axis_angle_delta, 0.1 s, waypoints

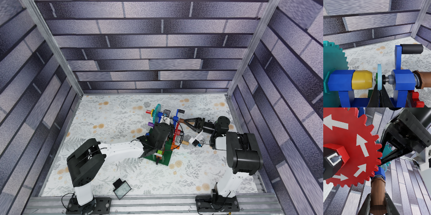R 357 -181 196, 34 94 1, -31 10 95, 22. L 366 -82 197, 89 -33 -30, -35 -94 0, 4. Camera -115 -36 903, 63 -1 -78, -2 -100 0

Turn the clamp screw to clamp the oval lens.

right position: -0.1 -0.1 0.0; rotation: -0.43 -0.62 0.65 0.4; gripper: 0.0
left position: -0.3 0.2 0.3; rotation: -0.73 0.01 0.69 1.4; gripper: 0.0
